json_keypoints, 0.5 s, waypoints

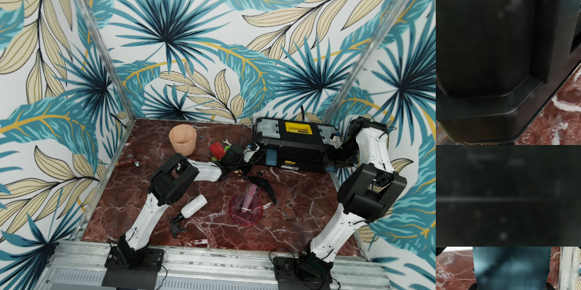R 368 -462 155, 7 -1 -100, -7 -100 1, 45. L 438 -145 72, 57 -72 -39, -79 -62 0, 0. Camera -101 20 817, 64 1 -77, 6 -100 3
{"right": {"points": [359.0, -460.4, 275.1, 370.4, -429.8, 155.2, 365.5, -494.5, 155.7]}, "left": {"points": [369.5, -58.0, 119.3, 429.8, -151.1, 72.4, 445.5, -138.7, 72.4]}}

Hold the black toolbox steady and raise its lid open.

{"right": {"points": [353.3, -461.3, 311.1, 378.3, -452.5, 193.6, 376.8, -472.4, 193.5]}, "left": {"points": [370.6, -58.4, 117.4, 431.3, -151.2, 70.6, 447.0, -138.8, 70.6]}}
